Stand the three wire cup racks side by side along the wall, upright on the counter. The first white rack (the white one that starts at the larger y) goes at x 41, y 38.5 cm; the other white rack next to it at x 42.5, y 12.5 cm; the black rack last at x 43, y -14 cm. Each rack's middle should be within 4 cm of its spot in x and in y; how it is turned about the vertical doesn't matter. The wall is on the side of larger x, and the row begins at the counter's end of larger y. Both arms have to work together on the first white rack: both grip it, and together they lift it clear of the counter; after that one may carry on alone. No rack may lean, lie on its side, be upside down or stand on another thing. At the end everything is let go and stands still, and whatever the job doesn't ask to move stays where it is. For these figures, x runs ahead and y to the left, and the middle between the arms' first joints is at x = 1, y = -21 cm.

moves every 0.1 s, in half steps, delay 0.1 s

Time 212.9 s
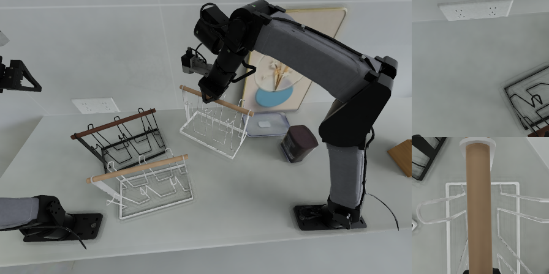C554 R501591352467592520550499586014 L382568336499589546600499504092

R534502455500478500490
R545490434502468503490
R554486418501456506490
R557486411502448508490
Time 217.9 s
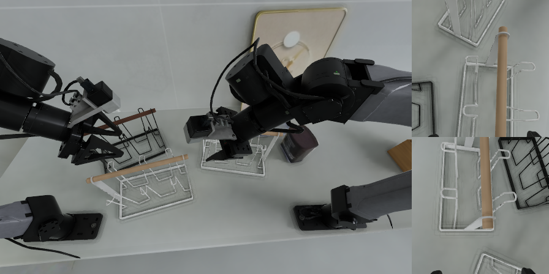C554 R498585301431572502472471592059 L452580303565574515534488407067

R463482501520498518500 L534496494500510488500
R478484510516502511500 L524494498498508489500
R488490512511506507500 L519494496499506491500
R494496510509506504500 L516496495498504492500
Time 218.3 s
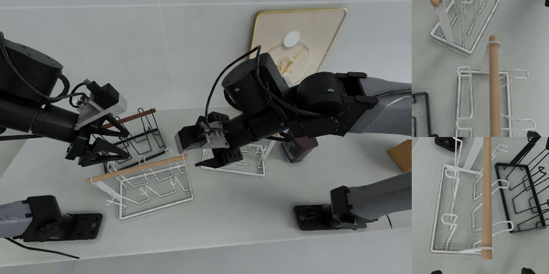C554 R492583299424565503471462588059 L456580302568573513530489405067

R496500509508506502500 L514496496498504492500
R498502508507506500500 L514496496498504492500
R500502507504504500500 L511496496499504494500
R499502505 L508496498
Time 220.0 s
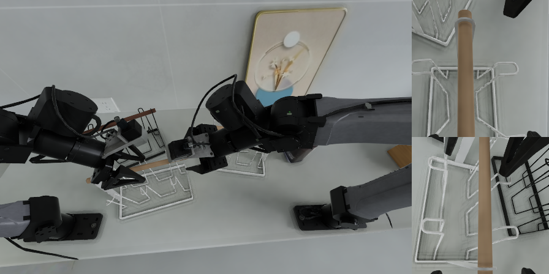C554 R486596302425565506472459587059 L462598295568573504525482405067

R466544522501500502489 L527522526514490492482
R474538520501500502489 L523514524512492493481
R484528516500500500493 L515500521511492496491
R490526515 L508496521510492497500
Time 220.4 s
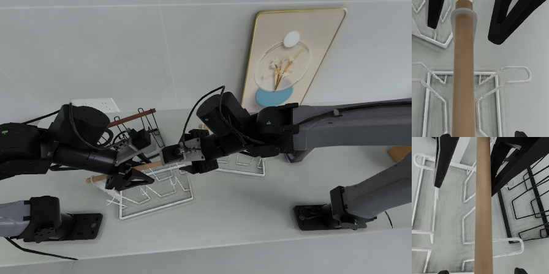C554 R481600304423564507473457586049 L465604296570571507526484405049

R494524513 L504494519509494499500
R495526512 L502496515507494500500
R497528511497502495500 L499498514507494500500
R497528511496502493500 L499498514507494500500
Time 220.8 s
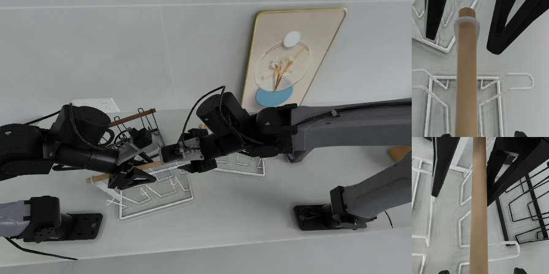C554 R480600304422562508473456586048 L466604296571570508526484405048

R500524507495500496500 L499498510505496501500
R499514503 L500498507
hold
R499498494
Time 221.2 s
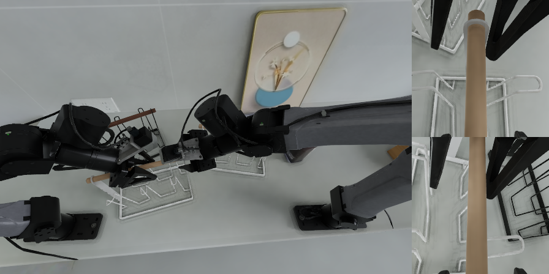C554 R480604306424565508474458587048 L466604298570570511529487405048

R499500494
R500500496
hold
hold
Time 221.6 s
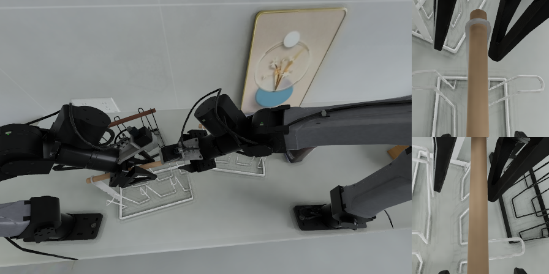C554 R480603306424564507473458587048 L466604298570571512529487405048

hold
hold
hold
hold
R500500500502502499460 L500496500500500500460
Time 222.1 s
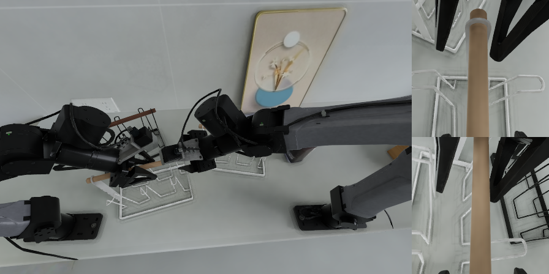C554 R480604305424564506472459587048 L466604298570571512529487405048

R500500500502502499460 L500496500500500500460
R501498502502502499472 L500496500500500500472
R500500504502502499473 L503496494498502497487
R500500504502502499473 L503496494498502497487
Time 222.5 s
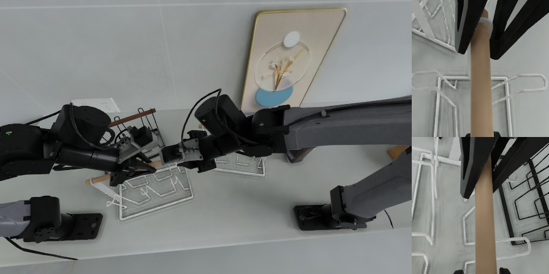C554 R480604305423564505472459587027 L465604299569571513530488405014

R500500504502502499473 L503496494499502498487
R500500504 L503496494
L501496495
R499492503 L501490495
R499486503 L501482495
R499466503 L501464495
R499448503 L501444495
R502432503 L504428495
R504424502 L507422496499504494490
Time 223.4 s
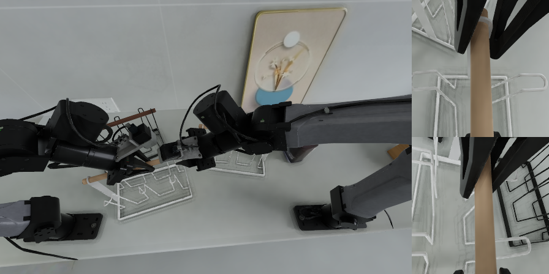C554 R479600305423564505472459587027 L465601299568572513531488406014

R505434501 L510432497499504494490
R508444502 L511440496499506491490
R508458502 L511456496501506490490
R507466500 L512464497501506490490
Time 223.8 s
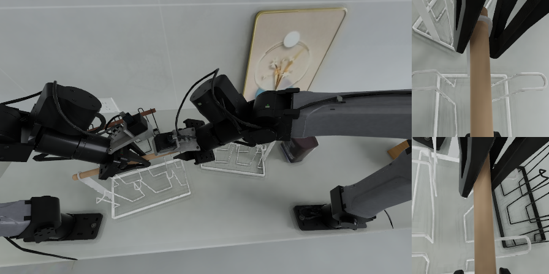C554 R479594305424565505471460587027 L464594299566574513532488406014

R508472502 L512470497501506490490
R508472502 L512470497500506488490
R507474500 L512472497500506488490
R507474500 L512472497502506487490
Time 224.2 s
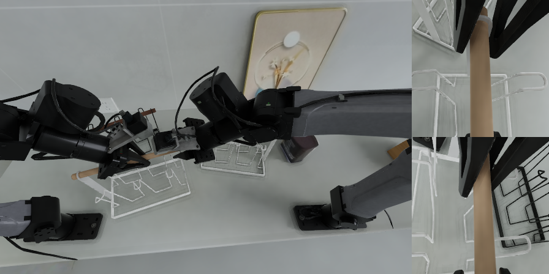C554 R479593305424565505471460587027 L464594299566574513532488406014

R507476500 L512472497501506490490
R505478501 L511476496501506490490
R504484502 L510480497501504490490
R502490503 L507486496500504493490
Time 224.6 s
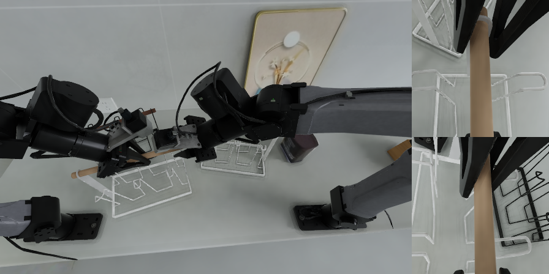C554 R480591305424565504471461587027 L465592298567573512530488406014

R499494505 L507490496500502493490
R499496505 L505490497501502495490
R499496505 L505492497
R499496505 L504492500
R499496505 L504492500
R499496505 L503492501
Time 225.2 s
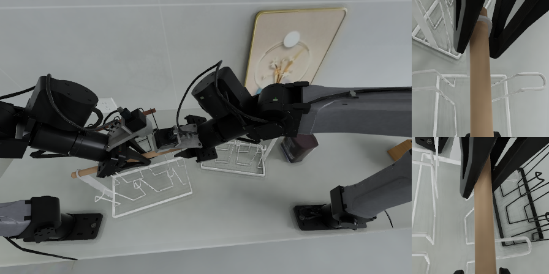C554 R480590304424565504471461587027 L465591298568572512530487405014

R499498505 L503494501
R499498505 L503494501
R497500506 L503496501
R496500505
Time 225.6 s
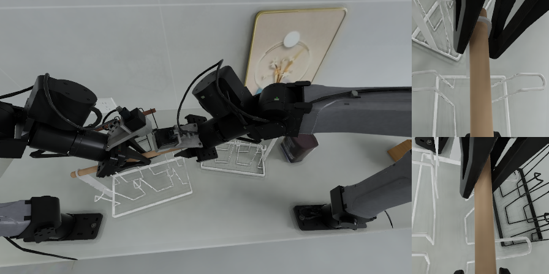C554 R480590304424565505472460587027 L466591298569571512529487405014

R496502505
R496502505
R496502505503502501522
R498502504502502499522
R498502504502502499519
R500506496 L497506506
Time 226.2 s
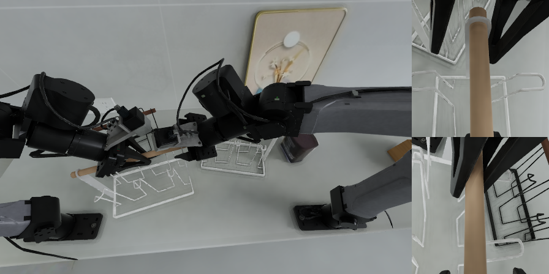C554 R480589306423564507472457586047 L466590298571570511528486405014

R501508495495500499500 L496508505
R501508495495500499500 L496508505
R513498495495500499500 L496508505
R525488492495500499500 L496508505
R554464489495500499500 L495488503502494503490
R582444486495500499500 L494470501500492504490
R606438491491506496500 L485438497500486507490
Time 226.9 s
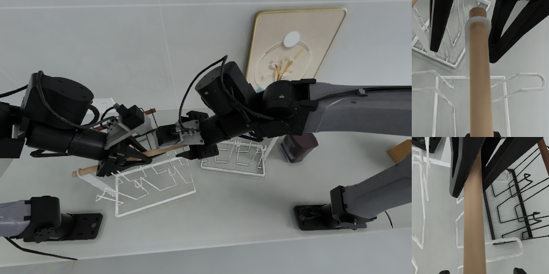C554 R482586306423563508473456586047 L467587298573568512527487405014

R616448497487514494500 L474418495497478511490
R628482513478530485500 L457408497491466517490
R634508519467542482500 L446408511488456523490
R641528524460552484500 L431420536487442529490
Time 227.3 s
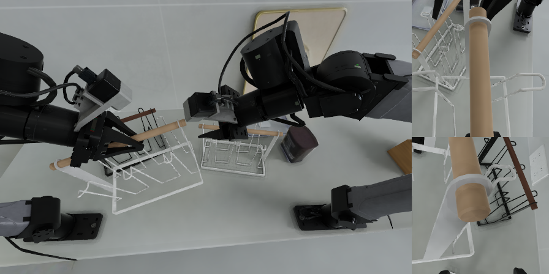C554 R498572311422560518486455588047 L469565294579560515528487405014

R644538525457556486500 L419436552486434531490
R644540525456560489500 L403464571485428534490
R640536522456560491500 L387480585485424534490
R641532519457560493507 L376504601485418534490
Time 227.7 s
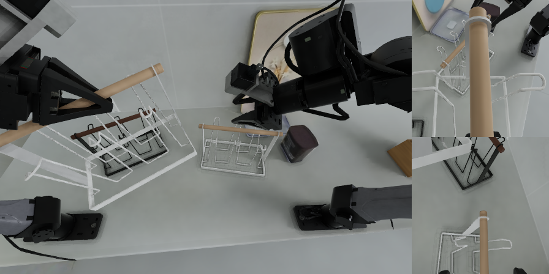C554 R519571321431564534515467593047 L462543298576558529546483413014

R641532515458560495507 L368520607484418532490
R641530510459558496510 L366534604483420531490
R639526507460558498506 L365540602484422528490
R633520506461558500509 L366540595485424525490
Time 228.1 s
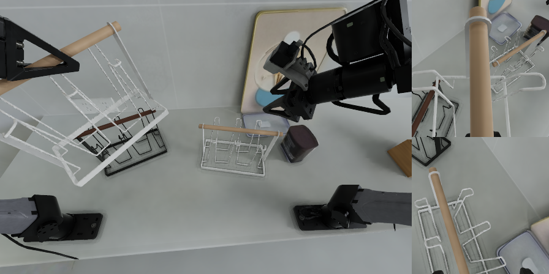C554 R543571330446569548548478585058 L446537314560562551574482435014

R628510504462558502506 L364538589484424521490
R621504505464556505509 L363536583483424519490
R616504504465556507506 L363534578484424516490
R611514507461556509509 L361534572483424515490
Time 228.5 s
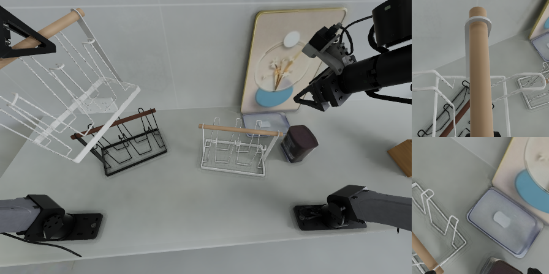C554 R567570338468575558577485562069 L428537327539563567591483463014

R604518507459554510506 L358536567482424513490
R602518508461554513508 L355534562482422513490
R599514507465552516506 L353534558481420511490
R588512504469548518509 L350536553483420510490
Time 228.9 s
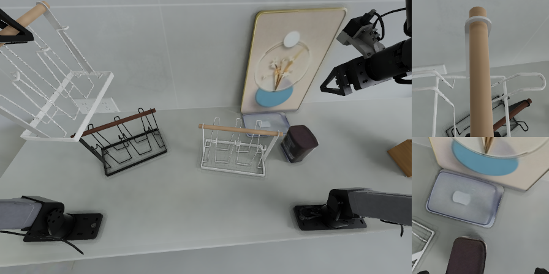C554 R590569345489581557594490532079 L410537338516565575598482494014

R576512504472542519506 L347538548482418508490
R546514496476530519508 L346540542483416507490
R525516492480520517506 L348536541486414508490
R499516482484508516500 L346540534488412507490
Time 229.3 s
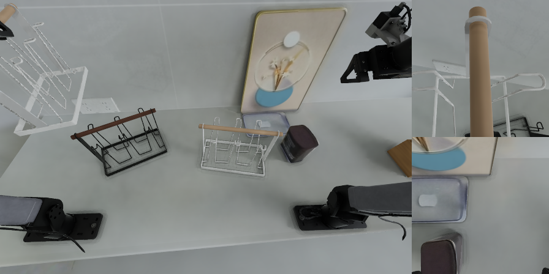C554 R606568349501585552600494507089 L392540346492568573595482527014

R486514480486502515500 L345540528489410509490
R477514481489500516500 L344550519492408510490
R475514482489498516500 L347558511492406510490
R477514484487498514500 L352578501492408510490
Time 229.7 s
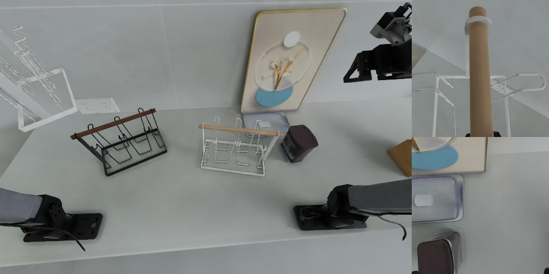C554 R608568349502586551600495504091 L374544352469570565579482558014

R477514484489498513500 L358602495487408510490
R478512485491498512500 L367624494484410509490
R478508490494496510500 L374630495484412509490
R483506494496496509500 L376632503488416512490
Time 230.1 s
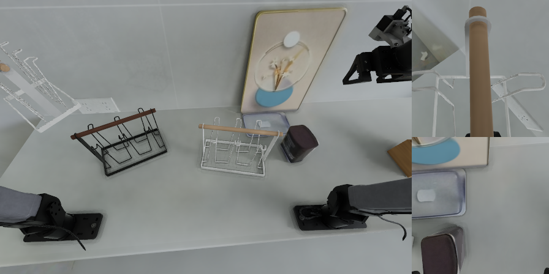C554 R607570347500588547600498503091 L360557354450572549554482582014

R489504497499498505500 L377632505487418514490
R496502500 L382632509487422514490
L386632511486426515490
L400620503486436515490
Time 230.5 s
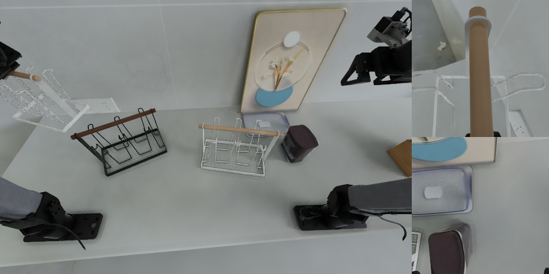C554 R606570347497589546600502504091 L347576361440573532528481594014

L413608491484444516490
L429586474482454517490
L442570469483462519490
L452558466483470519490
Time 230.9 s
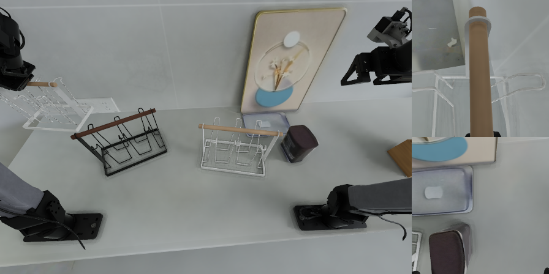C554 R606570347497589546600502504091 L339591366436574520509482598014

L458552464482474517490
L460542463481476516490
L463534464481478516490
L464530463481480516490
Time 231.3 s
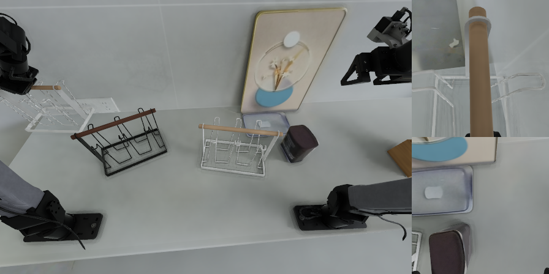C554 R606570347497589546600502504091 L338594366435574519507481598014

L464528463481480516490
L466528462481480516490
L466528462481480516490
L468524461481482516490
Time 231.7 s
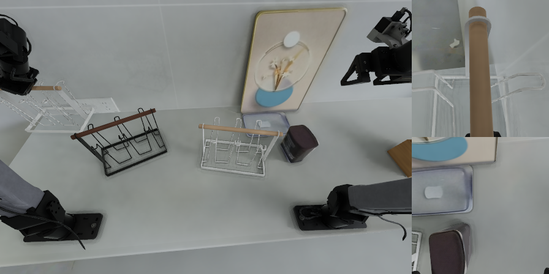C554 R606570347497589546600502504091 L337595366434573518505481598014

L473514462480486514490
L479500464482490513490
L485492470485492511490
L492492475486496508490
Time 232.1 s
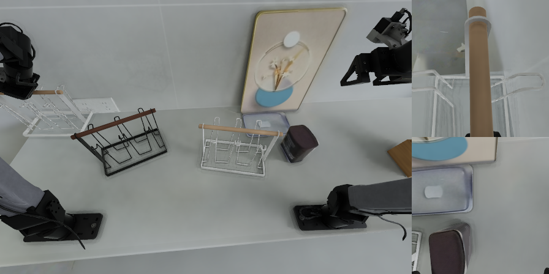C554 R606570347497589546600502504091 L334598365431572512500484599014

L497496479489498504490
L500498484490498503490
L501498490494500501490
L501498495
